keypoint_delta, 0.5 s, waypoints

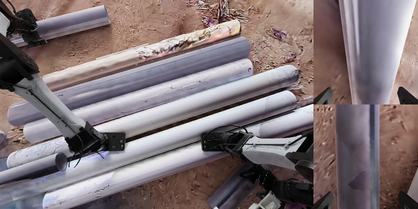R 345 608 -200, -36 92 -16, -65 -12 75, 94. L -552 631 454, -12 89 44, -25 -46 85, 94. Camera 707, -1 99 17, 100 1 0

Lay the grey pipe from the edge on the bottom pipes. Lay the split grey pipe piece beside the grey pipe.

R482559484514495488506506495 L494545534497489510497501506
